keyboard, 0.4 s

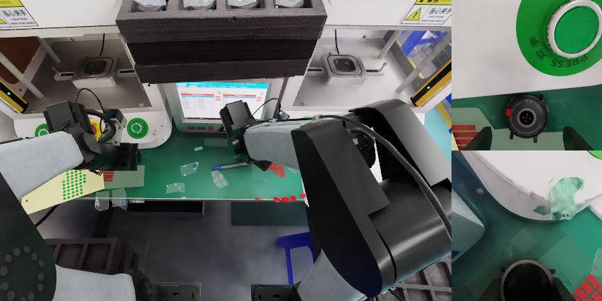R 117 531 314, 42 79 45, 72 1 -69, 46. L -272 512 281, 1 89 46, 100 -1 -2, 66. Camera 548, 0 86 51, 100 0 0

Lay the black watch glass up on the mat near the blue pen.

R> x7
